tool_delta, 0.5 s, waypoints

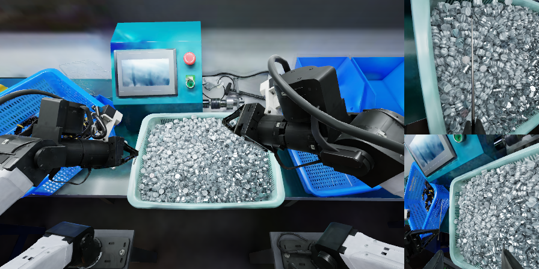R 72 367 260, -55 64 54, 74 67 -3, 51. L -186 471 246, 52 76 38, 85 -52 -13, 3. Camera 663, -1 84 54, 100 1 0

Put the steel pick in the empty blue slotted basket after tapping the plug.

R458465545515502517494 L512518493496504497497
